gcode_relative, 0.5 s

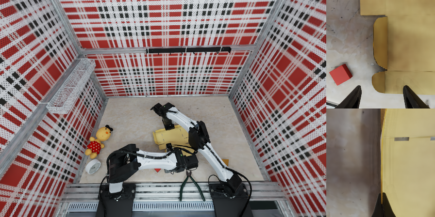R 401 1 34, 11 -15 -98, -96 -25 -7, 1. L 134 2 56, 34 12 -93, 24 -97 -3, 62. Camera -123 35 884, 64 1 -77, 0 -100 -2

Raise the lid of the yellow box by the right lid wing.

T1 G91 G1 X0.0 Y0.0 Z0.0 A0.0 B0.0 C0.0 S0.0
T2 G91 G1 X-0.1 Y0.1 Z-12.8 A0.0 B0.1 C-0.2 S62.3
